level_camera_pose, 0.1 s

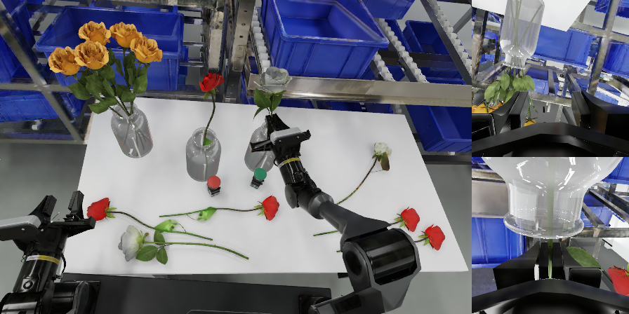R 178 614 452, -26 1 96, -96 9 -26, 3. L -299 635 208, -8 24 97, -97 22 -13, 48. Camera 845, 11 88 47, 99 -13 0
R545653363474501596404509474003 L425659302492524597403522487048

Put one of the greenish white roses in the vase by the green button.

R545654362474501596404508474034
